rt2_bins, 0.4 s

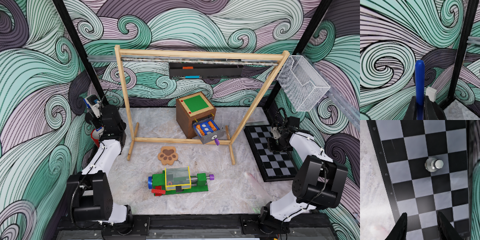R 333 -429 111, 31 -13 -94, -9 -99 11, 37. L 400 466 344, 56 83 1, 83 -56 0, 9. Camera -128 68 888, 65 0 -76, -1 -100 0

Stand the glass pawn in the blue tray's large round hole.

0 144 115 128 134 137 120 154 128 128 128 128 128 128 255
